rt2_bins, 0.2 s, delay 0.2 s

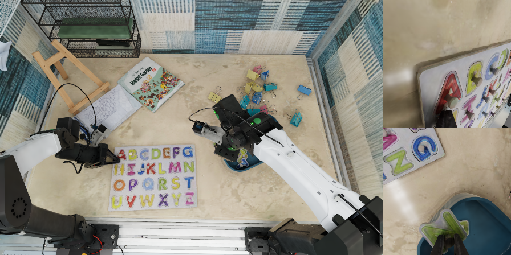R 273 -128 126, 18 17 -97, 92 -37 11, 9. L 248 243 18, 3 -65 -76, 6 -76 65, 0. Camera 47 -41 791, 40 2 -92, 2 -100 -1

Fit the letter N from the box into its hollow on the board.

0 122 138 128 127 127 99 249 128 128 128 128 128 127 255
